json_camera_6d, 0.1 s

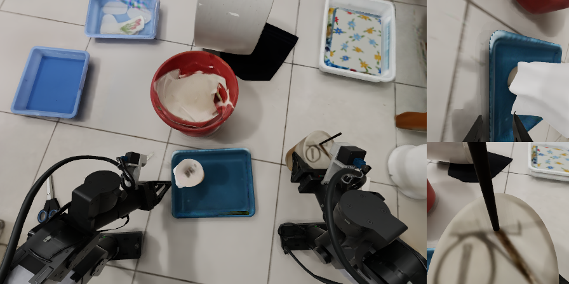R 253 37 422, 1 -73 68, 100 1 0, 74. L -148 126 482, 56 -16 81, 80 -15 -58, 32. Camera 557, 2 -19 -98
{"right": {"position": [0.253, 0.037, 0.422], "rotation": [0.005, -0.682, -0.731, 1.000, 0.012, -0.004], "gripper": 0.074}, "left": {"position": [-0.148, 0.126, 0.482], "rotation": [-0.212, -0.976, -0.041, 0.799, -0.149, -0.582], "gripper": 0.032}}

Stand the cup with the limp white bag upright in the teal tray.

{"right": {"position": [0.225, 0.050, 0.411], "rotation": [0.003, -0.661, -0.750, 1.000, -0.004, 0.008], "gripper": 0.072}, "left": {"position": [-0.148, 0.126, 0.482], "rotation": [-0.212, -0.976, -0.043, 0.799, -0.148, -0.583], "gripper": 0.031}}
